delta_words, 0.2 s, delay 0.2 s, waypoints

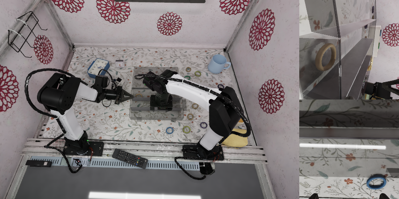R 51 725 361, -3 100 -3, 100 3 -2, 60. L -107 777 471, 94 32 7, 32 -95 2, 0. Camera 831, 0 86 50, 100 0 0

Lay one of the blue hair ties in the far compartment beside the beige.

R right 50 down 19 near 74 tipaway 1 open 1 L left 4 down 9 away 1 tipnear 1 ccw 1 tipleft 2
